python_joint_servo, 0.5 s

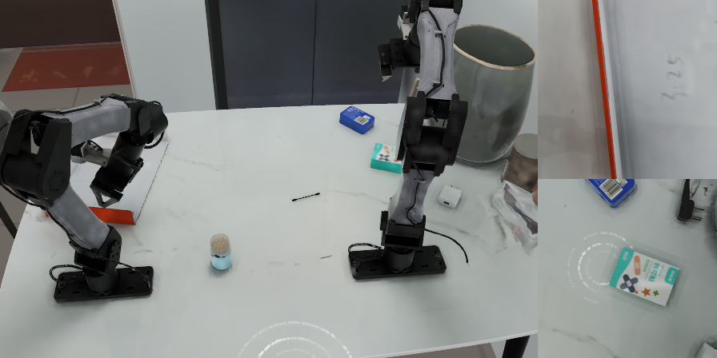R joints -14 75 99 -85 -6 -12, 268 -355 307, 48 0 -88, -1 -100 -1, 92. L joints -28 73 49 -71 -26 -99, 189 303 99, 13 44 -89, 94 -34 -3, 77. Camera -735 3 967, 73 -4 -68, -8 -100 -2
right.servo_j([-0.247, 1.312, 1.720, -1.481, -0.111, -0.202])
right.gripper.move(0.092)
left.servo_j([-0.483, 1.274, 0.863, -1.247, -0.456, -1.722])
left.gripper.move(0.077)

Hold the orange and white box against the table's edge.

left.servo_j([-0.496, 1.293, 0.846, -1.276, -0.484, -1.893])
